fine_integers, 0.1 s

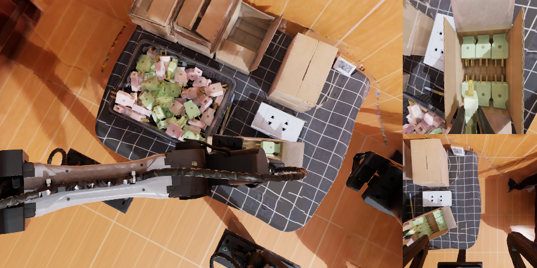R 278 -268 306, 47 2 -88, 1 -100 -1, 93. L 217 -60 116, 38 -28 -88, -89 -36 -27, 14. Camera 149 -1 784, 11 6 -99, 45 -89 0
27842,-26828,30585,-30361,-132,-7530,9319,21750,-6004,11607,24683,-17716,7697,1439

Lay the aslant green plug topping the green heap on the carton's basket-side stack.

27838,-26825,30587,-30361,-135,-7528,9320,21714,-6778,8809,24398,-17946,9229,0
